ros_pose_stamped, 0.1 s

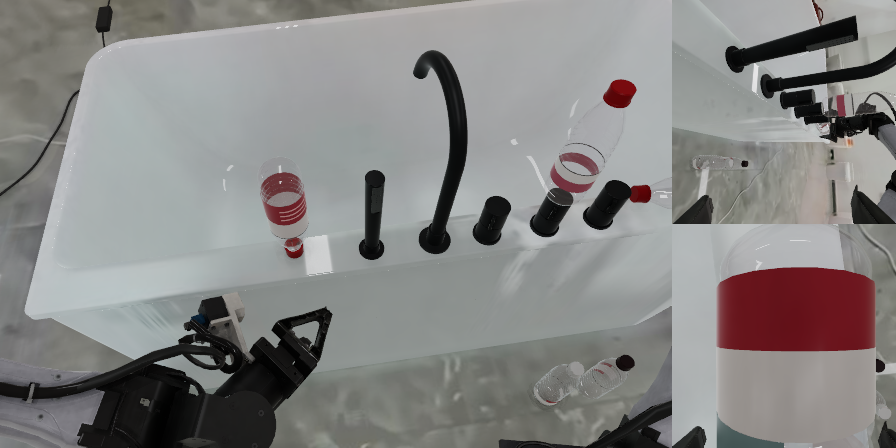R 488 -583 599, 13 -40 -91, -99 -7 -11, 91. L 132 67 720, 81 -49 -31, 12 -39 91, 74. Camera -84 -4 1285, 56 8 -83, 9 -100 -4
right_pose: {position: {x: 0.4878, y: -0.5831, z: 0.5993}, orientation: {x: 0.707, y: -0.673, z: 0.191, w: 0.103}}
right_gripper: {position: 0.0911}
left_pose: {position: {x: 0.1319, y: 0.0670, z: 0.7205}, orientation: {x: 0.753, y: 0.298, z: 0.356, w: 0.466}}
left_gripper: {position: 0.0741}

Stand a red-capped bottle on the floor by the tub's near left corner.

right_pose: {position: {x: 0.4878, y: -0.5905, z: 0.5987}, orientation: {x: 0.709, y: -0.670, z: 0.194, w: 0.101}}
left_pose: {position: {x: 0.1321, y: 0.0670, z: 0.7206}, orientation: {x: 0.753, y: 0.298, z: 0.356, w: 0.466}}
left_gripper: {position: 0.0732}
